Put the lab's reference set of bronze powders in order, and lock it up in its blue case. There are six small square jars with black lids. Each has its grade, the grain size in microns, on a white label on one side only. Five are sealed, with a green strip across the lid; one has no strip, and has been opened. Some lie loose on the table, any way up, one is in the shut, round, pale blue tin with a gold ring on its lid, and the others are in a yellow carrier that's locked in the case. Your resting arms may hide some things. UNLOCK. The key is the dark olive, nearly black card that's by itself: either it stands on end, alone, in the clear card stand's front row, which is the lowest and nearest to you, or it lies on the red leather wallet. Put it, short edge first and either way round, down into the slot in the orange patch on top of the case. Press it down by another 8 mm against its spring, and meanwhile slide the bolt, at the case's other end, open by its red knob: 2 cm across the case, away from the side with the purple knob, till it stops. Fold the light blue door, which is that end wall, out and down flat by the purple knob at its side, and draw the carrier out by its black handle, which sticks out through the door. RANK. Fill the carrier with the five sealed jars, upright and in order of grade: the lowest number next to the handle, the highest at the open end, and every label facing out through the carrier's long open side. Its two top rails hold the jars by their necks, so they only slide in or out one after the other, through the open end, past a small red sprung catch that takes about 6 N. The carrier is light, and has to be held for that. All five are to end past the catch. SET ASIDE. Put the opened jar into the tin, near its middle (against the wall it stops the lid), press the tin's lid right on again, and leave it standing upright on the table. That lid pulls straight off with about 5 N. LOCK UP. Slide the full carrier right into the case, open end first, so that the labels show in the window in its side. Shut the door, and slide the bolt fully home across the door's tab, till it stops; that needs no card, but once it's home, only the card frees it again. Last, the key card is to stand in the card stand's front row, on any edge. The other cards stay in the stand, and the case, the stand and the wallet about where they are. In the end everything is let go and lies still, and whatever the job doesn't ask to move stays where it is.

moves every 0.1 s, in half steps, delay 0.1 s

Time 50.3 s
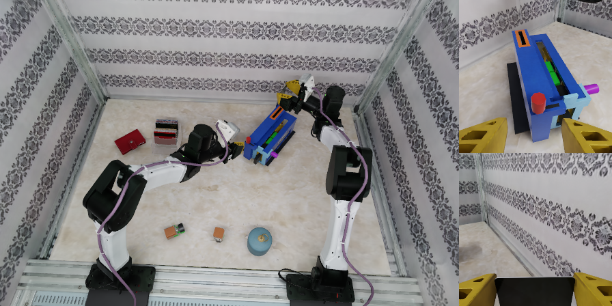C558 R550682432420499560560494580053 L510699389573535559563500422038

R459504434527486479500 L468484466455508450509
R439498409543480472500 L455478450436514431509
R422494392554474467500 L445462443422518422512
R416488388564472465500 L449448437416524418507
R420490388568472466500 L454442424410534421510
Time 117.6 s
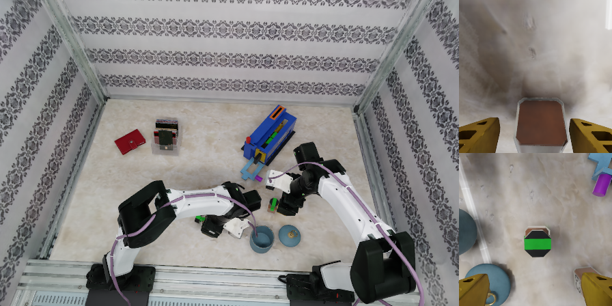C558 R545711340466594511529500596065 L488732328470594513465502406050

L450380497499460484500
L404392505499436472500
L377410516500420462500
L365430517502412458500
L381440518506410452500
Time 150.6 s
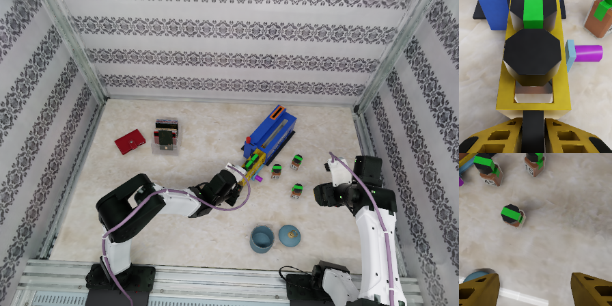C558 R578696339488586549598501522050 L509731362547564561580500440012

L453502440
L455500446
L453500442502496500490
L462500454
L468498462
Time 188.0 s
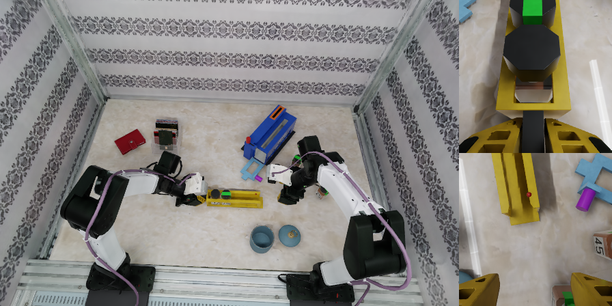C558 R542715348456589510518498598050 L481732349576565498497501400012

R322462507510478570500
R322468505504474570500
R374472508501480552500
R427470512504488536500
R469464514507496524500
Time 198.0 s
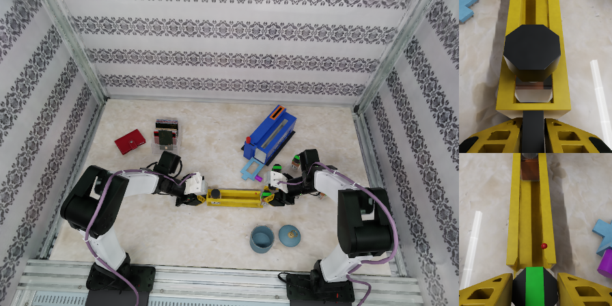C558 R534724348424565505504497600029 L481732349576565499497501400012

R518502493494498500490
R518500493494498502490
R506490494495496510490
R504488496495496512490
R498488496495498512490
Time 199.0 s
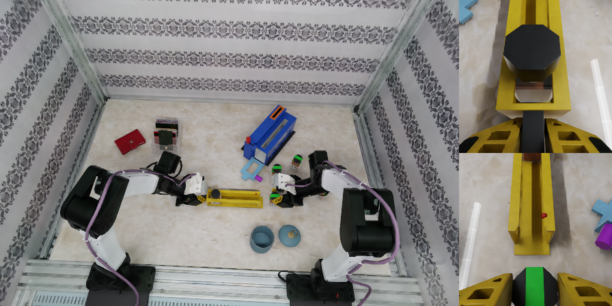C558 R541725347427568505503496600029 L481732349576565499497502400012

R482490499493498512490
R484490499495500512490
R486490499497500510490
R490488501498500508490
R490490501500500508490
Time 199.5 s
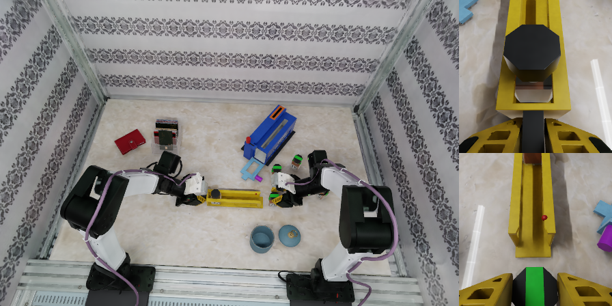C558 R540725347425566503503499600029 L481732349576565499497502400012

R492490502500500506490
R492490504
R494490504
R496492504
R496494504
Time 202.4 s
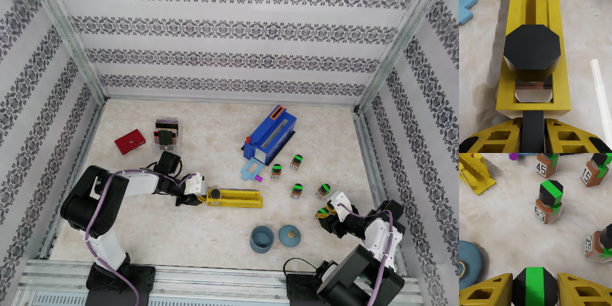C558 R578717331449564558574498567029 L481732349576565499496502400012

R489510489
R496504492
hold
hold
hold
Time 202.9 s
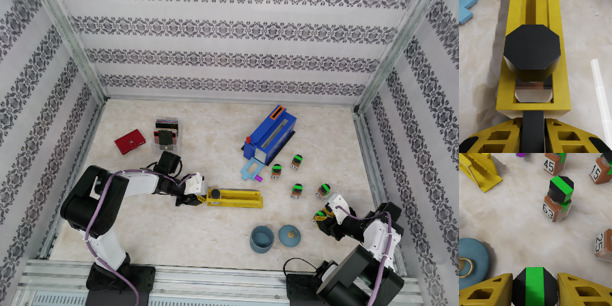C558 R577718329447564556573499569029 L481732349576565499496502400012

hold
R500522502
R500542502
R504548504
R513542511
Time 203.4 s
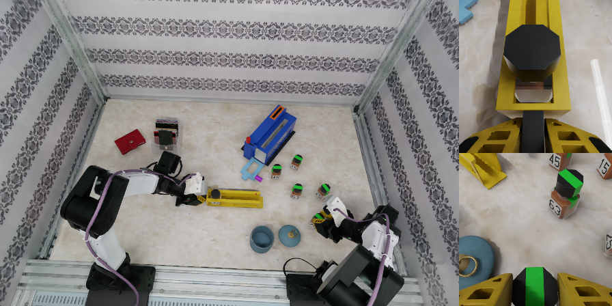C558 R575722328446564554572503569029 L481732349576565499496502400012

R519524517508502494490
R517512517508502494490
R517508515506502494490
R513508511504502494490
R512508509502502496522
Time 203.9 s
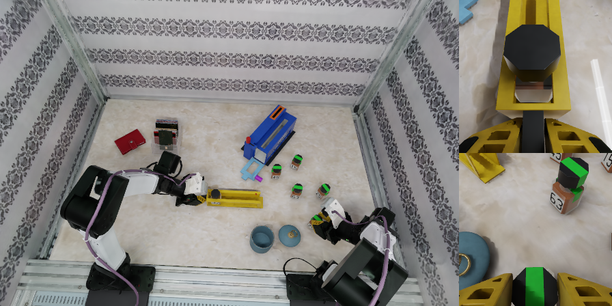C558 R575725328446563555572501569029 L481732349576565499496502400012

R512508509502502496522
R510508507502502496519
R506504506
R504504502
hold
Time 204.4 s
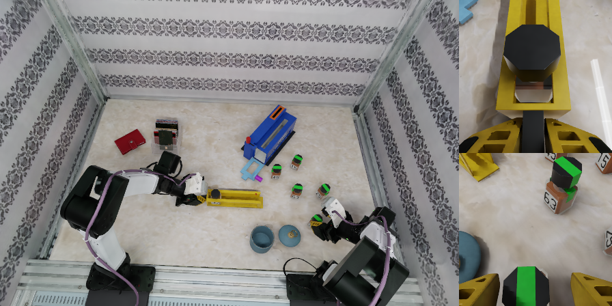C558 R576725329447563557573499569050 L481732349576565499496502400012

R506492494
R507480488
R517454475
R524428467
R493414472496486498500
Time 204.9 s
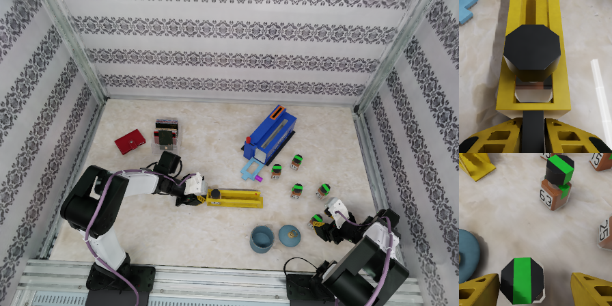C558 R580723328449563558575499566050 L481732349576565499496502400012

R449414477492472498500
R387442492488460499500
R356466507484456499500
R347486522484460499500
R362496537486470497500
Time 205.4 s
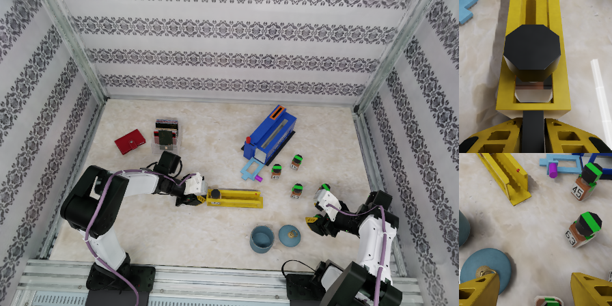C558 R563711329438565543554496584050 L481732349576565499496502400012

R374502551490480495500
R379498564498482494500
R378492576504484496500
R374480591512482497500
R367468599520478503500
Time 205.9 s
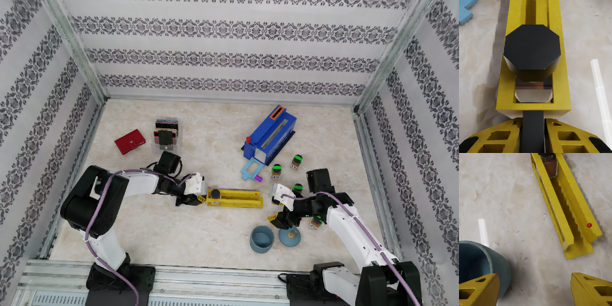C558 R533714332430570515528507596050 L481732349576565499496502400012

R361466597522476507500
R357468592521472511500
R352468586519470513500
R397470565517480513500
R442470541515490511500
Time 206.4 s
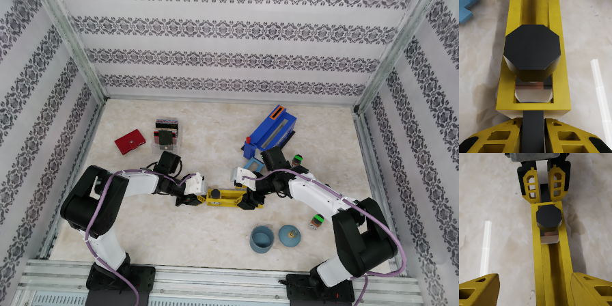C558 R506714345426567502507505600050 L481732349576565499496502400012

R479472521511496509500
R487474519510498507500
R487474519510498505500
R487474519510498505500
R489476519510498505500
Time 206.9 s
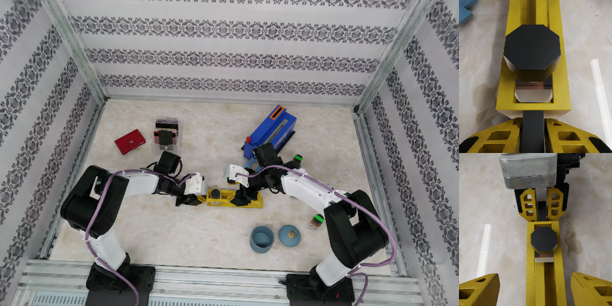C558 R502713347424566501504503600050 L481732349576565499496502400012

R495486514508500504500
R496496506
hold
hold
hold
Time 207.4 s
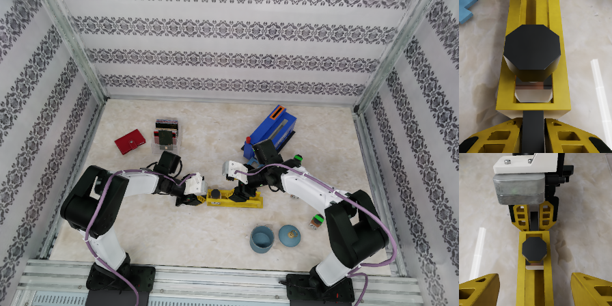C558 R501710349423564503504500600050 L481732349576565499496502400012

hold
R494512500
R486522499
R474542499
R466558496
R470564496496502496500
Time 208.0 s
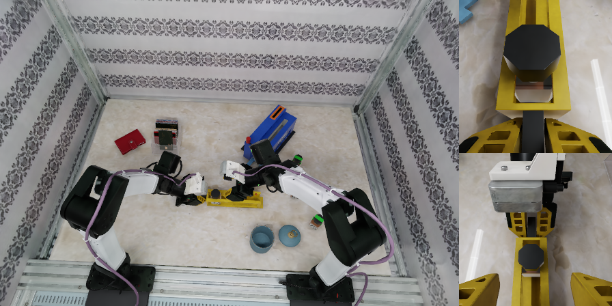C558 R498711350422562503502498600050 L481732349576565499496502400012

R476558495496504494500
R482548499496506496500
R484542499498506496500
R492538496496506496500
R494536496496506494500
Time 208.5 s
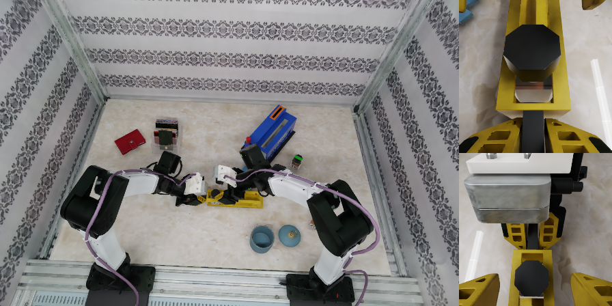C558 R492718350421562502502498600050 L481732349576565499496502400012

R496536494496506494500
R494536494496504494500
R494538492496504492500
R494538492496504492500
R498532494496506492500
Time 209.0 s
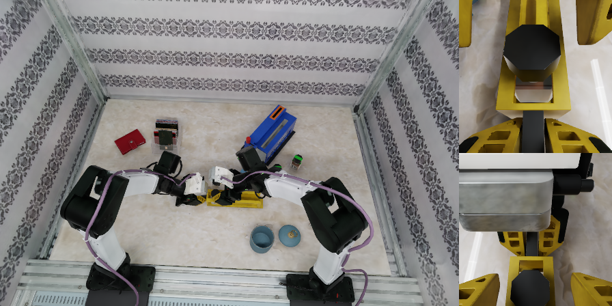C558 R489720350421562503502498600050 L481732349576565499496502400012

R502526496498506494500
R504522498498506494500
R506524496496504494500
R506524494496504494500
R508524494496504494500
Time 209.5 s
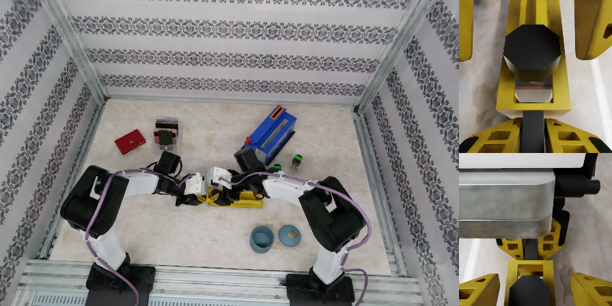C558 R488721350421562503503498600050 L481732349576565499496502400012

R508522492496504494500
R506516494496502496500
R502508496
hold
hold
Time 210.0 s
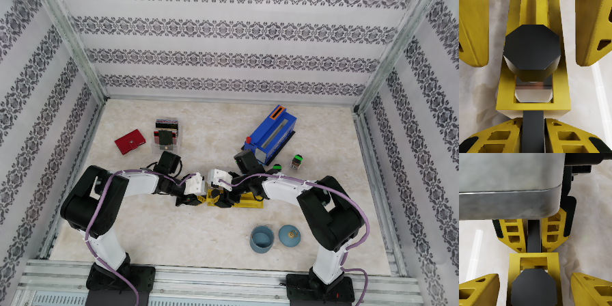C558 R489724349423564503504500600050 L481732349576565499496502400012

hold
R500500500500500500460
R500500500500500500460
R500500500500500500469
R500500500500500500472
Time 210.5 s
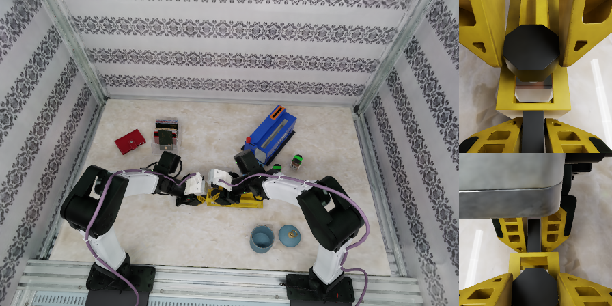C558 R489724349423564503504500600029 L481732349576565499496502400012

R500500500500500500472
R500500500500500500472
R504506500500500494490
R508510500499500490490
R528510499499500490490
R546512498499500490490
R564512497499500490490
R578512492497500488490
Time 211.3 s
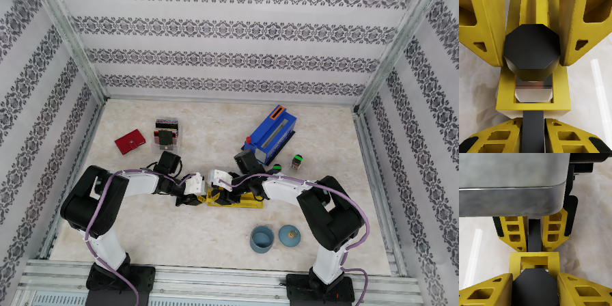C558 R490724349423563503503499600029 L481732349576565499496502400012

R588512491497502488490
R588512491497502488490
R590512491499502486490
R590512493499502486490
R586512494499502486490
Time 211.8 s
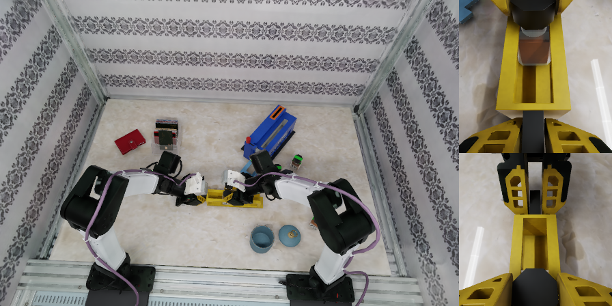C558 R501724349422562502502499600029 L481732349576565499497502400012

R580512492499502486490
R572514490499502484490
R558514491499502484490
R552514493499502486490
R550514493499504486490 L498502496
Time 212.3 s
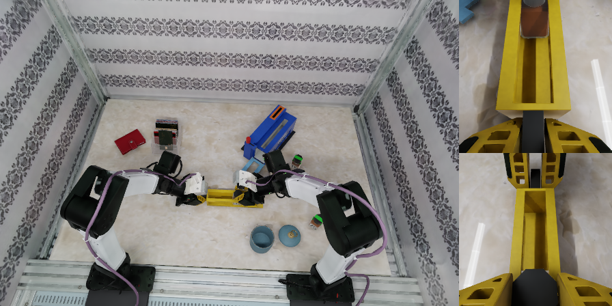C558 R509724348422562502502499600029 L481732349576565499497502400012

R552512493499504486490
R554514493499504484490 L498502496
R552514493499504484490 L498502496
R552514493499504484490
R548514494499504484490
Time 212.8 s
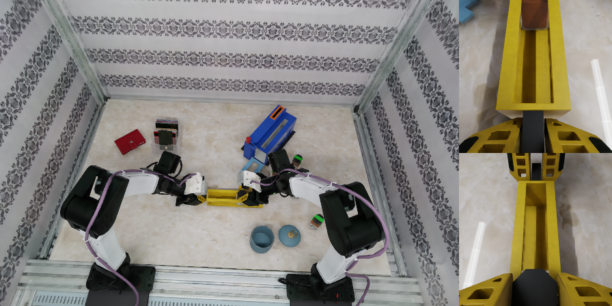C558 R512724348421562502501499600029 L481732349576565499497502400012

R542514494499504484490
R536514494499504484490 L498502496
R536514494497504484490
R534514496497506484490 L498502496
R534514496497506484490 L498502496
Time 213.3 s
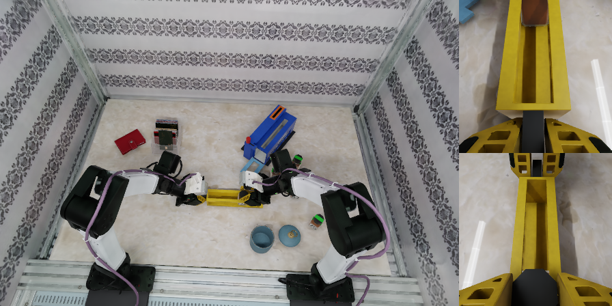C558 R513724348422562501501499600029 L481732349576565499497502400012

R534514496497506484490
R532514496497506486490
R528512495497504486490
R526512495497504486490 L498502496
R522512495497504488490
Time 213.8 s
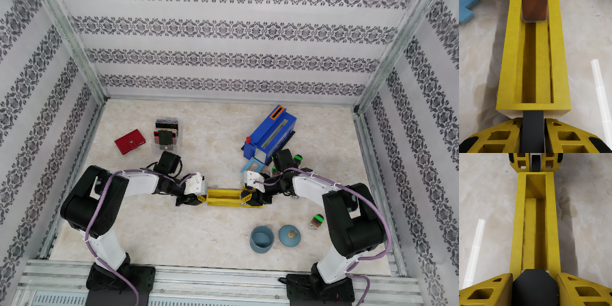C558 R515724348423563502502499600029 L481732349576565499497502400012

R516512495497502490490 L498502496
R512512495498502492490
R510512495498502492490
R510512495498502494490
R524514497498502492490
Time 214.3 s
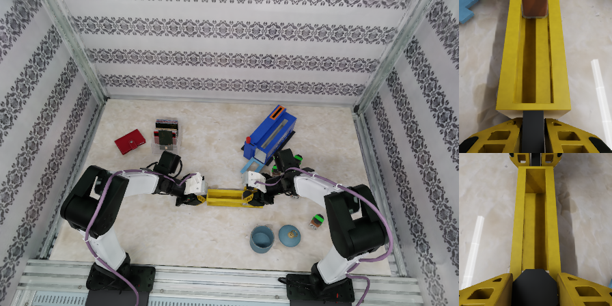C558 R516724348424565503502498600029 L481732349576565499497502400012

R540516496497502490490
R552518495495504490490 L498502496
R558518493497502490490
R558520491497500490490 L498502496
R558522491499500488490 L498502496
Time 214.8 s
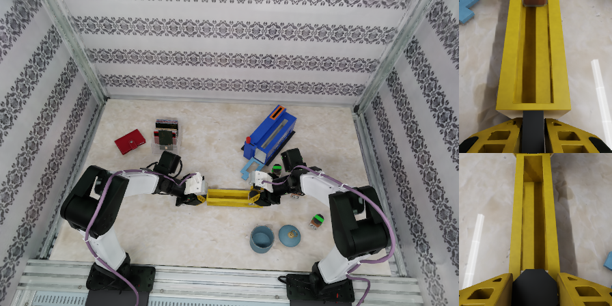C558 R523724348424565503503499600029 L481732349576565499497502400012

R560516493498500492490 L498502496
R558512493498500494490 L498500496
R548508492498500496490 L498500496
R530508492 L498502496
R522506491498496496490 L498502496
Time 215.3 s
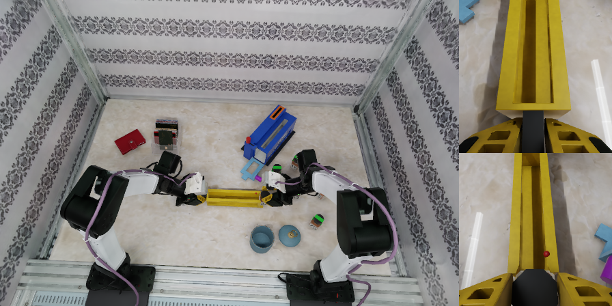C558 R532724348424564505505498600029 L481732349576565499497502400012

R518504491496496498490 L498500496
R522502491 L498500496
R520500493494498500490 L498502496
R512494493494498504490 L498502496
R506488494494496508490 L498502496
